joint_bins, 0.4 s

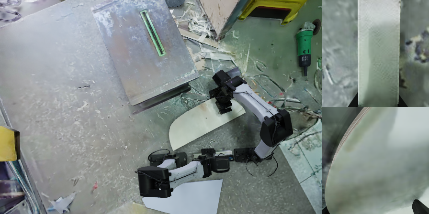R joints 26 118 83 -67 -13 98, 281 -52 26, -28 11 -95, -92 -30 23, 95. L joints -87 64 27 -30 0 1, 11 2 25, 2 -37 -93, -100 -2 -1, 36. Camera 192 263 1072, 10 -1 -100, -7 -100 0

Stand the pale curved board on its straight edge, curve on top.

121 108 97 141 118 133 255 129 115 145 97 129 128 166
